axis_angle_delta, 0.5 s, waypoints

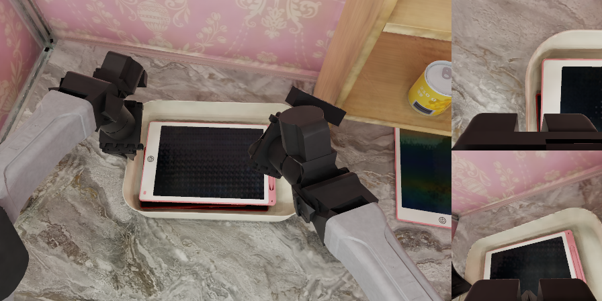R 461 0 151, 67 42 -61, 8 -86 -50, 0. L 439 246 65, 24 4 -97, 16 -99 -1, 3. Camera 165 -6 775, 42 8 -91, 19 -98 1

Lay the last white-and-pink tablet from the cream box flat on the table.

right position: 2.0 -5.8 -6.3; rotation: -0.99 0.01 0.14 33.8
left position: 0.0 -0.1 0.0; rotation: -0.33 -0.55 -0.77 0.4; gripper: 0.0
